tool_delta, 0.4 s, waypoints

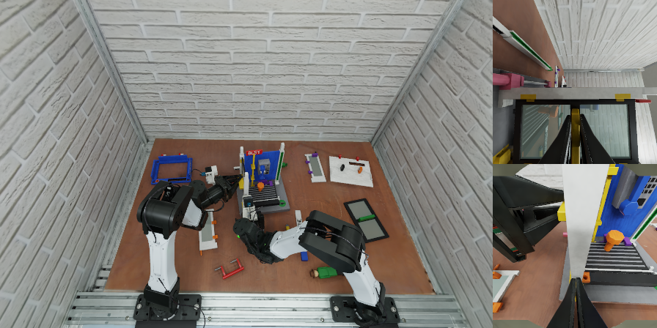R 7 842 448, -15 35 93, 99 0 17, 0. L -23 769 538, 79 0 61, 0 -100 0, 10. Camera 897, 1 78 62, 100 -1 0

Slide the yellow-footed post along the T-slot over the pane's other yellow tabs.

R496502478500500500500 L500500500500500500490
